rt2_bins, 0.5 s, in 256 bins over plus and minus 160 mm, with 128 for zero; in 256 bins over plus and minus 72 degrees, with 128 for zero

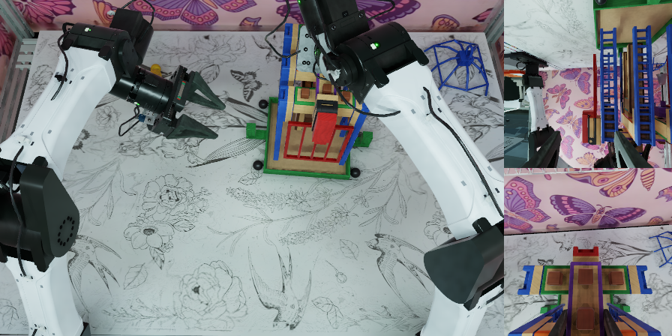R 475 -122 287, 70 -7 -71, -9 -100 0, 31. L 375 67 219, -17 -85 -49, 98 -20 1, 54. Camera 3 2 866, 40 0 -92, 0 -100 0

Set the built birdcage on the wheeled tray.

0 128 128 110 128 128 129 255 128 128 128 128 128 128 104
